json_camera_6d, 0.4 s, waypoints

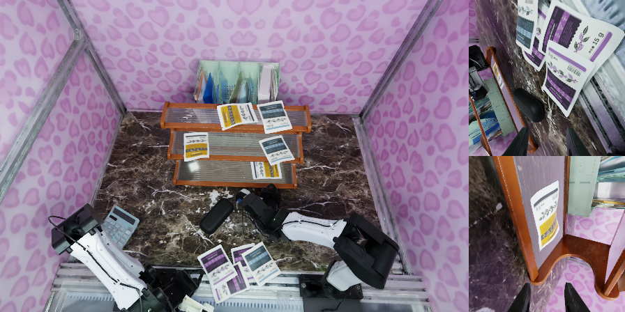R 134 128 953, 19 -45 87, 8 -88 -47, 34. L -113 369 794, 52 -10 85, -46 80 38, 36. Camera 973, -1 -53 -85
{"right": {"position": [0.134, 0.128, 0.953], "rotation": [-0.977, -0.164, 0.134, 0.083, -0.879, -0.469], "gripper": 0.034}, "left": {"position": [-0.113, 0.369, 0.794], "rotation": [0.719, 0.588, -0.370, -0.463, 0.803, 0.375], "gripper": 0.036}}

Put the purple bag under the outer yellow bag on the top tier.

{"right": {"position": [0.134, 0.127, 0.953], "rotation": [-0.977, -0.164, 0.134, 0.083, -0.879, -0.469], "gripper": 0.034}, "left": {"position": [-0.101, 0.398, 0.875], "rotation": [0.709, 0.597, -0.375, -0.516, 0.802, 0.303], "gripper": 0.036}}
